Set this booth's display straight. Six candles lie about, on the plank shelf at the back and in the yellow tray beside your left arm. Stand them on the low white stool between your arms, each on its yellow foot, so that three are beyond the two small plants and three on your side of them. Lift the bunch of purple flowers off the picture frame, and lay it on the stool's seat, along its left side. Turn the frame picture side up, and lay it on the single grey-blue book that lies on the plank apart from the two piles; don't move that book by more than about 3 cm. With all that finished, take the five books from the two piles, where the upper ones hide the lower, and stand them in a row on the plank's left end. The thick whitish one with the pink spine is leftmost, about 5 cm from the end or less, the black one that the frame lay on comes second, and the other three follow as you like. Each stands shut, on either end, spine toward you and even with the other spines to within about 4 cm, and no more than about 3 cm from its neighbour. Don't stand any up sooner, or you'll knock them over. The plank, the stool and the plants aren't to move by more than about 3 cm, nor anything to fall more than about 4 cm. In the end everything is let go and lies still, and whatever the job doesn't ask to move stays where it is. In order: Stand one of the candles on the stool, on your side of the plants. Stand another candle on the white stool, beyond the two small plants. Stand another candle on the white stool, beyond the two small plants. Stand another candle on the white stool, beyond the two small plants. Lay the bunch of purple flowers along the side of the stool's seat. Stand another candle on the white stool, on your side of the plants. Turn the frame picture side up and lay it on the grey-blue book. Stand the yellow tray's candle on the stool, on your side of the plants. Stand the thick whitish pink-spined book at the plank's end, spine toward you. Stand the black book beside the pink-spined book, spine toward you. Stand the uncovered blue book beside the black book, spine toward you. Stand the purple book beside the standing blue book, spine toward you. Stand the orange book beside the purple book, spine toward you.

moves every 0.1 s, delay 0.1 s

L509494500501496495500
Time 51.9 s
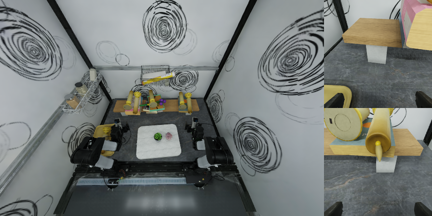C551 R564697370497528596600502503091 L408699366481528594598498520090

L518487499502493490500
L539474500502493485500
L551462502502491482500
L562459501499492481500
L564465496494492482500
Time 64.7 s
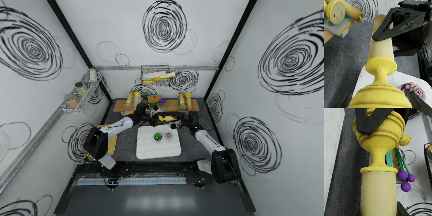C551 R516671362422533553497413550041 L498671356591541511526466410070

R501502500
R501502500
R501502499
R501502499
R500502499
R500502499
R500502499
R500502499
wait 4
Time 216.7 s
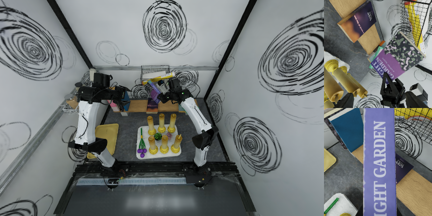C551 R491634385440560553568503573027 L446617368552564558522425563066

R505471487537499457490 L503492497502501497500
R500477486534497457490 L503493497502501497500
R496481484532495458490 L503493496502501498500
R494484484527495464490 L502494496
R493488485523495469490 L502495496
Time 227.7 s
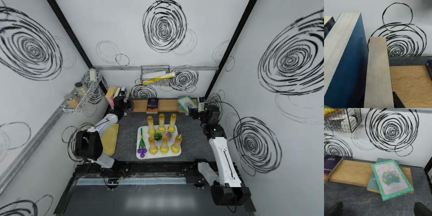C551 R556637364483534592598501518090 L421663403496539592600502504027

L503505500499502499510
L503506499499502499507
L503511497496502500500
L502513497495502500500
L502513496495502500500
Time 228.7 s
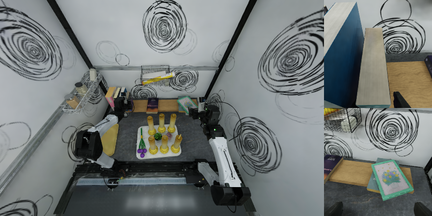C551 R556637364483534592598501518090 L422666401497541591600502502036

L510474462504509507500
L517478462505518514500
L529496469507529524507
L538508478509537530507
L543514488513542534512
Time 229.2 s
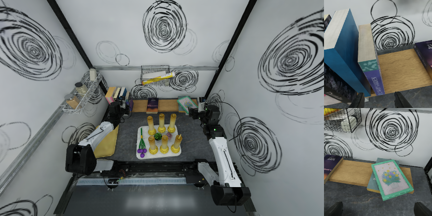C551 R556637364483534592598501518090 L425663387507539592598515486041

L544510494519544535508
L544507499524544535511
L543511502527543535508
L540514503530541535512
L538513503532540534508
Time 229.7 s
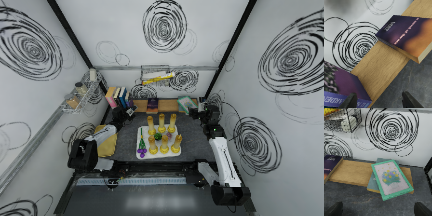C551 R556637364483534592598501518090 L439676384539537584564555446059

L537512503536539532511
L537513503538539531508
L536516501539537529500
L535517500540535527500
L533513500538531522500
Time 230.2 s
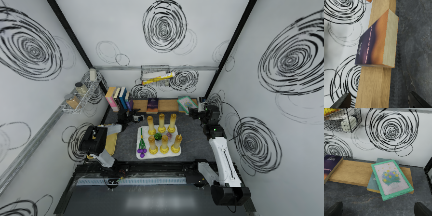C551 R556637364483534592598501518090 L451690386564531571511587452072

L530509501536527518500
L524501503529520511500
L521495504523514507500
L515490503516509503500
L511488503511506501500
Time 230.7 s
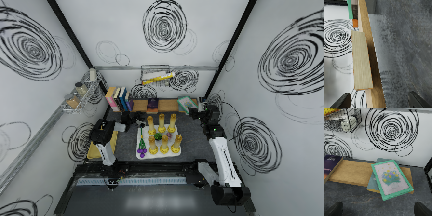C551 R556637364483534592598501518090 L458698386575525561484597480072

L508489503507504500500
L507491503504503499500
L507493502503503499500
L507493502502502499500
L506495502
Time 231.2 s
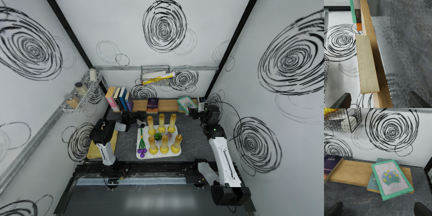C551 R556637364483534592598501518090 L459696386577522560482598487072

L504497501
hold
hold
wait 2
L505500505
L511499509500501500500
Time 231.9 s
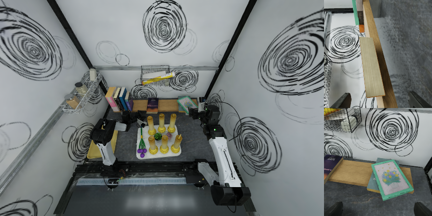C551 R556637364483534592598501518090 L461695387578521559482598489072

L513499514
L512501515
L508504515497498500500
L506506515496498500500
L505506514496497500500
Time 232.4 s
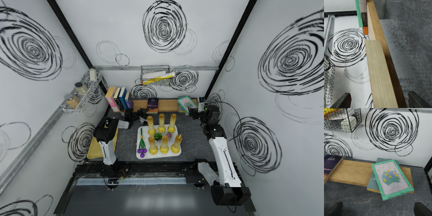C551 R556637364483534592598501518090 L466693392580518557483598492072

L505506514496497501500
L505506512497497501500
L504506512497498501500
L501506508497497501500
L499506505496497501500
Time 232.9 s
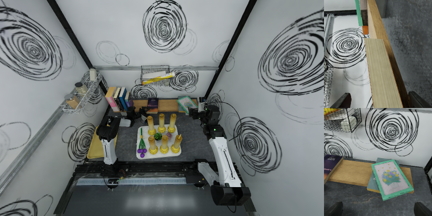C551 R556637364483534592598501518090 L469693397580518557483598492072

L498506502497497501500
L498505502497498500500
L497504502497498500460
L497504502497498500460
L497504502498498501460
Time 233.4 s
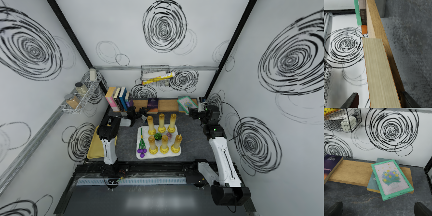C551 R556637364483534592598501518090 L469694397580519557483598490043

L498501502499498501477
L497506501497498501482
L496512499494498501484
L496512499494498501484
L497511499495498501484
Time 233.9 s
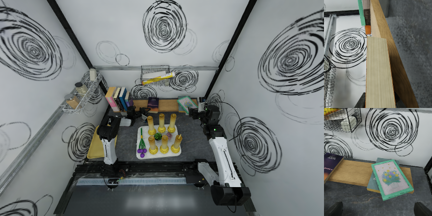C551 R556637364483534592598501518090 L470692398581516557484599494028

L498503497495498501490
L498496496495498501490
L497486495495498501490
L497478493496499501490
L497467491
L499457490
L500453491
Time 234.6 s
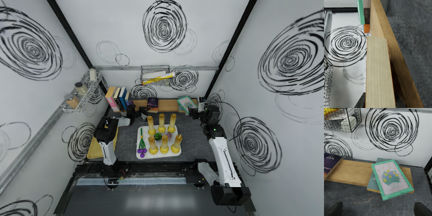C551 R556637364483534592598501518090 L469688396578523558482597486028

L502450492504502498490
L503454497508503497490
L504458499510503497490
L504461501512504497490
L504461501512504497490
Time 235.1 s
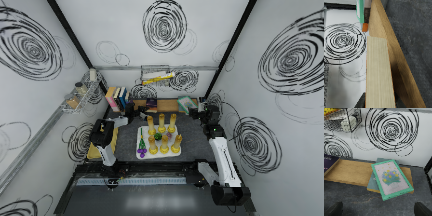C551 R556637364483534592598501518090 L468685394576529558480595478028

L504462502513504496490
L505462501513504496490
L505463501513504496490
L505464501513504497490
L505465502513504497490
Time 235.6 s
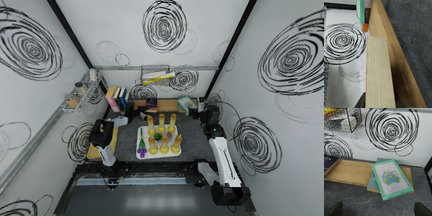C551 R556637364483534592598501518090 L468683394576529557480595477028

L504470503512503497490
L503478503511502498490
L502486503508501499490
L501492503506500500490
L500495502504499500490
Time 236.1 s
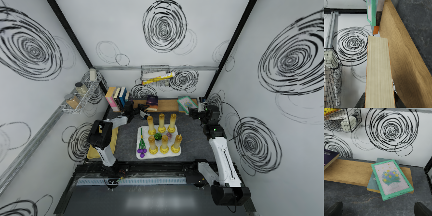C551 R556637364483534592598501518090 L469676394579523557482597485028

L499497502
L499499502
L499501501
L499503501
L499503501
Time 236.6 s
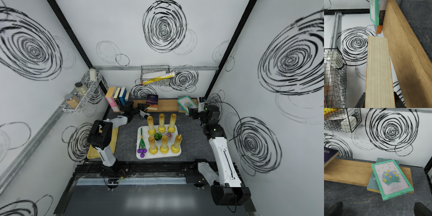C551 R556637364483534592598501518090 L469675394579520558483598489028

L499503501
L499503501
L499503500
L499503500
L499503500
L500502499
L500502499
L493493502490494494490
L486483504481489488490
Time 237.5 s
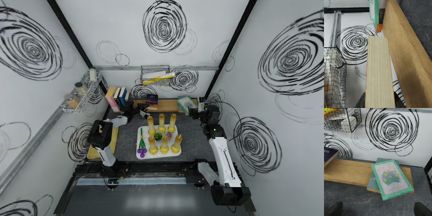C551 R556637364483534592598501518090 L469675395578521559483598488028

L477467504471481481490
L471454503465475476490
L467447502462470473490
L466449500461467471490
L469462495459465470490
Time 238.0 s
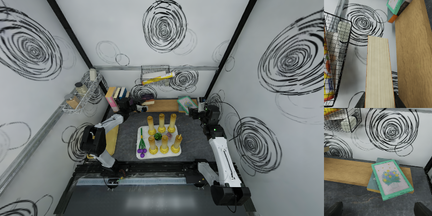C551 R556637364483534592598501518090 L462658395568523570512591459028

L471474491458464470490
L473485488458463469490
L475489485460463468490
L475492483464461468490
L473493482467459469490
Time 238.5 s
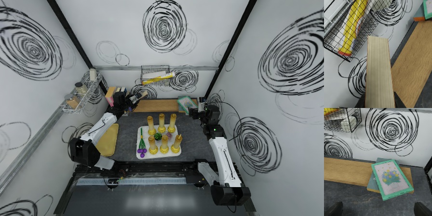C551 R556637364483534592598501518090 L452643391545534583562555444028

L470495482470456470490
L468496482473455471490
L467501484476455474490
L467505485478455477490
L471516494481463484490
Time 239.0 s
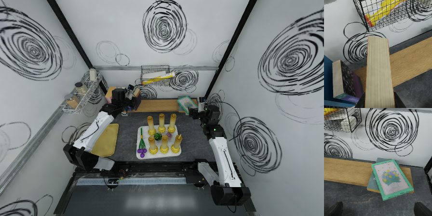C551 R556637364483534592598501518090 L444636384518548586595513472028

L476527504482471490490
L482542520485482496490
L486549530487490500490
L487545532491494501490
L487537533495495501490
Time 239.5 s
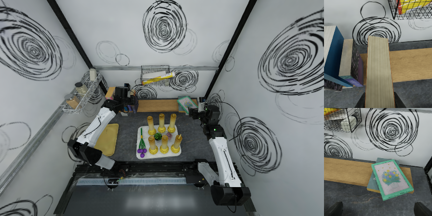C551 R556637364483534592598501518090 L438642388503559581600500497028

L491528531498497500490
L494525529
L496521521
L498517514
L499513508
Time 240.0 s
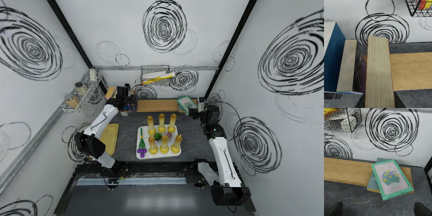C551 R556637364483534592598501518090 L435649396501560580600499500028

L499513507
L499513506497499501490
L498513506497498501490
L498513505497498501490
L498509503
